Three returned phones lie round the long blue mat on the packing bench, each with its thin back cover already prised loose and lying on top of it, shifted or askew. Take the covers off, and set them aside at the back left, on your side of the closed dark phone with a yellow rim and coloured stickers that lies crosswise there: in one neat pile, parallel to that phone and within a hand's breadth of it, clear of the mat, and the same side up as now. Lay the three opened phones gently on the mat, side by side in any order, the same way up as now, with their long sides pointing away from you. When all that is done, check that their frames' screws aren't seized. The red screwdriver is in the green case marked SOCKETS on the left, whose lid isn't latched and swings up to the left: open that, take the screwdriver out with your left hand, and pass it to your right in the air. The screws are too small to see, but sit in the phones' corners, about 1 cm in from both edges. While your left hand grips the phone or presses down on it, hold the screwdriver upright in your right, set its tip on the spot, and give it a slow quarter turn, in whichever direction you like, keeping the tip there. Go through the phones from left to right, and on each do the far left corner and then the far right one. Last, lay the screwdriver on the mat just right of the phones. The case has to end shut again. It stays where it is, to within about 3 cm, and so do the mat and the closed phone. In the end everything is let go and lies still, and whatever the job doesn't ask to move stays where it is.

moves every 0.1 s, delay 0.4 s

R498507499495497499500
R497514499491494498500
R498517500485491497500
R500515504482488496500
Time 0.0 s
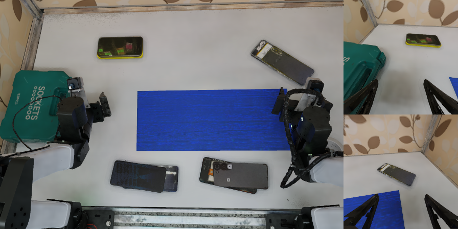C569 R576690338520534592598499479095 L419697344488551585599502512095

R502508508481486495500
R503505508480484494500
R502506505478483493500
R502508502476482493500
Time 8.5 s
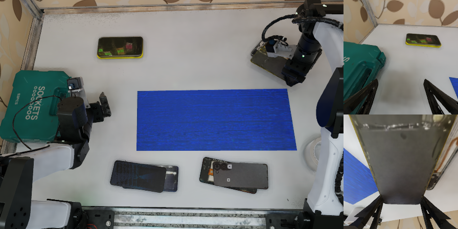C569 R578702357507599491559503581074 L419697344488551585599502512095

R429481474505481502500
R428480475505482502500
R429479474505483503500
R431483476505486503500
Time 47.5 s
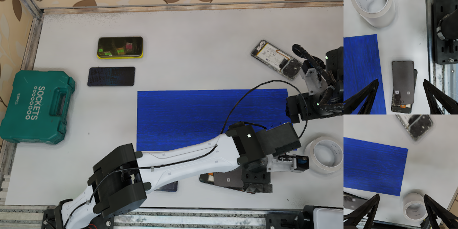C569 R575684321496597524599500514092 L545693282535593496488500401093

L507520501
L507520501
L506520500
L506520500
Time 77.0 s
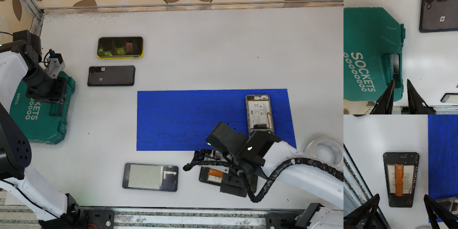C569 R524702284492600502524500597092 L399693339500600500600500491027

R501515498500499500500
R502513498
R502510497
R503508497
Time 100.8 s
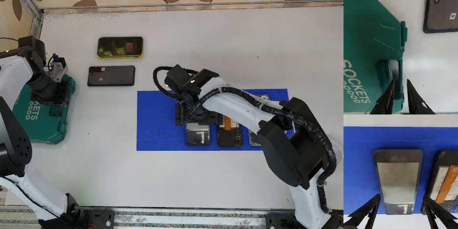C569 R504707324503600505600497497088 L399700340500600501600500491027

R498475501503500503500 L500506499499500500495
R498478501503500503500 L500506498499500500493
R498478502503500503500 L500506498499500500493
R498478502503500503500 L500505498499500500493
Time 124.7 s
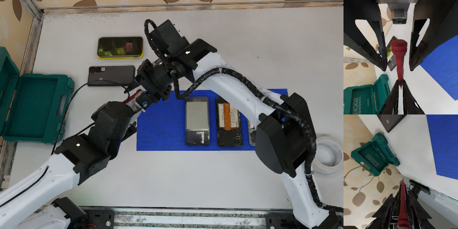C569 R457672331420557481558565451036 L451677327501560580558565450010

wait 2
R500496500
R500495500
R500496500
R500495500
R501495500
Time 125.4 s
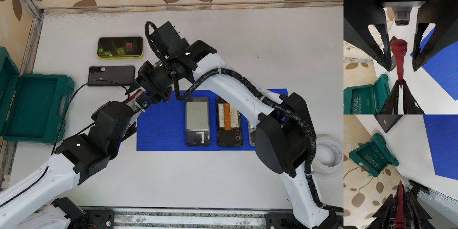C569 R458673330421558481559564450036 L451677327501560580558565450010

R501495500
R501496500
R500496500
R500496499
R500496499
R501496500
R500496500
R500496500
R500496499501500501463
R500496500501500501463
R500496500501500501485
R500497500500500500487
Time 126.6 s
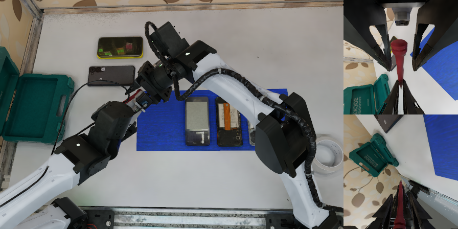C569 R458673330421558481558564450036 L451677327501560580558565450010

R500497499500500500487
R500497500500500500487
R500497500
R500497500
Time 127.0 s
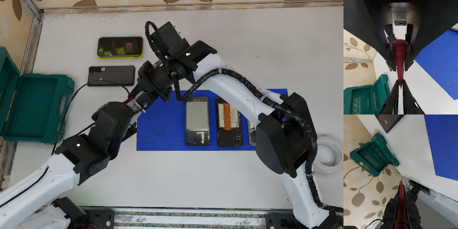C569 R458673330420557481558565450014 L451677327501561580557565450010

R500497500
R500497500
R500497500
R500497500
R500497500
R500498499
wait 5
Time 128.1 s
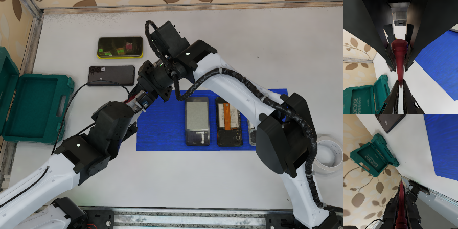C569 R458672331421558481558564451014 L451677327501560580558565450010

L499500500499500500526
L499500500499500500526
L500500500499500500517
R499504501
R499506500
R499506500
R499506501 L498500496
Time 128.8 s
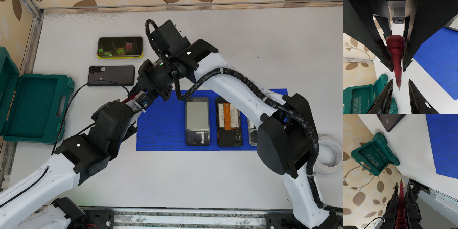C569 R458671330420557481558565450014 L451677327501560580557565450034

R499506501 L495501492499500500500
R499506501 L490500485
R499506501 L486500479
R499506501 L486501478
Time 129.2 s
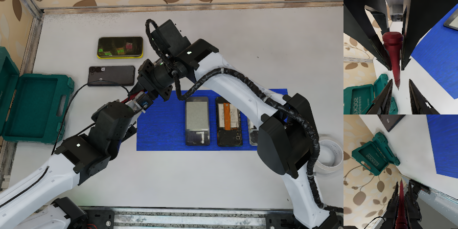C569 R458671330420557481558565450014 L450678327500561579557565450035

R500505501 L488502480
R508509503505498497490 L491503486499500501500
R517512504509497494490 L494505489
R532515507518493488490 L493506490498503501500
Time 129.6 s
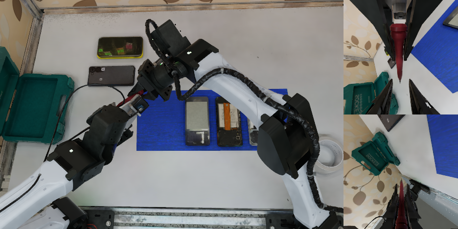C569 R458671330420557481558565451014 L448676323501560580558565450035

R544516509525490483490 L492506491496506502500
R553513510530486480490 L477504488491502501500
R557506512534483479490 L464503486485497500500
R556503509534478477490 L451492488481487497510
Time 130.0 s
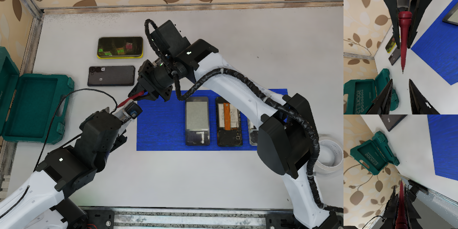C569 R459672330421559481560567456014 L445675320500560580558565451035

R554504507533475475490 L447478491480481493510
R551506506530472473490 L448472494479476490520
R550505507528471473490 L451477492476474489515
R550502508526469473490 L454485489473474488523
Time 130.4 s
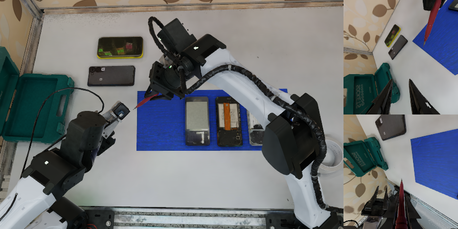C569 R470676333434574489575564482014 L435675318496567574561560449037

R550505507523467472490 L456488487473474488515
R549506508520466471490 L452487487474474488525
R547507510517466472490 L450486489475475488517
R541513513512470473490 L443486497482481490514
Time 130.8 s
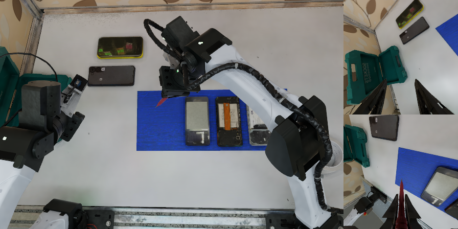C569 R482678334454589497587545519014 L415663321480579558580548463062

R537521514507473474490 L439486504488487491506
R525525516503480479490 L444491502493495494500
R517524514501486483490 L451494501495500495500
R512517511500492488490 L464499499496504496500
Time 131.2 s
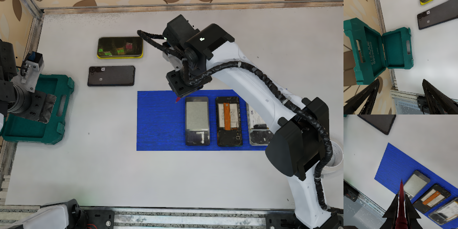C569 R492678336475597505583519553014 L395656322473591531592533482090

R510511508500495491490 L471499500497505497500
R511508503499497492490 L482500502499505497500
R511508501499499493490 L489500502499504497500
R512509499498500493490 L497501502500504497500
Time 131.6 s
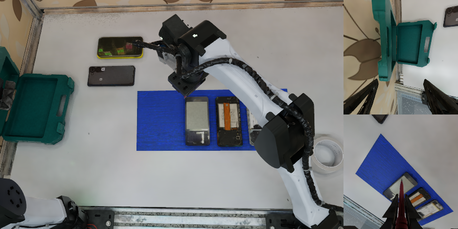C569 R495683341487599507572504570014 L373652324473594521596529494094

R512510498498500493490 L502502502500504497500
R512510498497501494490 L504502502500504497500
R511510499498501494490 L504502502500503498500
R509509499498501495490 L504502502500503498500
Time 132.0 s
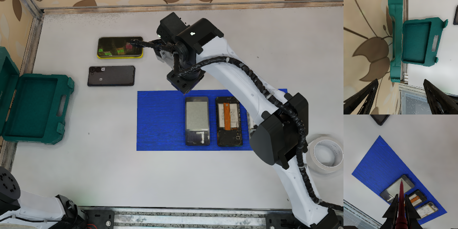C569 R494683343489599509569501572014 L365652324473594520596528494094

R508508499498500496490 L504502502500503498500
R506504499 L503502501499502498500
R504502500 L503502501
R502501500 L502502501
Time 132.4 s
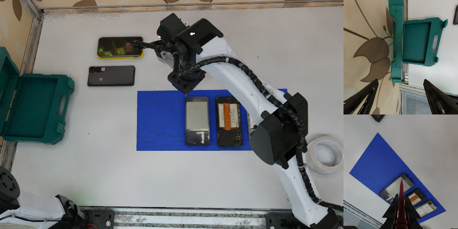C569 R496683343491599509569500572014 L365652324474594520596528493094

hold
hold
hold
hold
